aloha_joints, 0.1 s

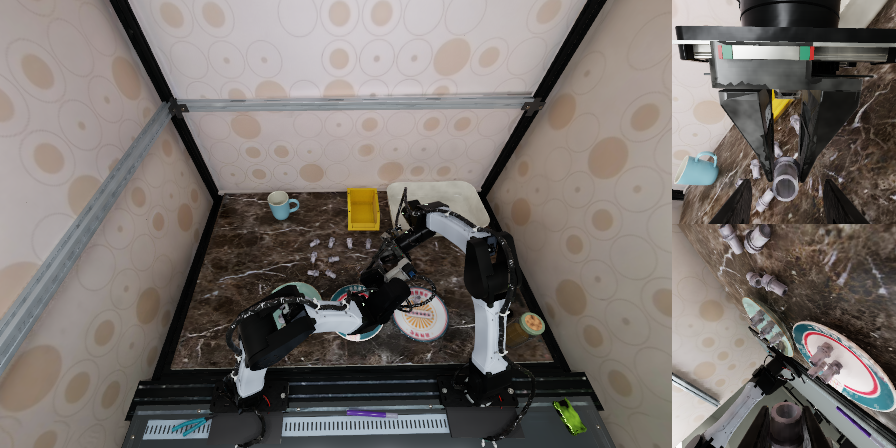R joints 16 124 97 -68 -57 25, 350 -65 117, -26 80 -54, -35 -60 -72, 22. L joints -64 110 60 19 -51 23, 318 -64 132, 93 -16 -33, -35 -62 -70, 47. Camera -107 76 877, 62 -1 -78, -2 -100 0
[-1.118, 1.922, 1.050, 0.325, -0.885, 0.410, 0.50, 0.285, 2.169, 1.700, -1.190, -0.987, 0.443, 0.24]

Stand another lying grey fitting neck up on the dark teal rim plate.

[-1.117, 1.923, 1.047, 0.319, -0.882, 0.411, 0.52, 0.285, 2.169, 1.700, -1.190, -0.987, 0.440, 0.17]
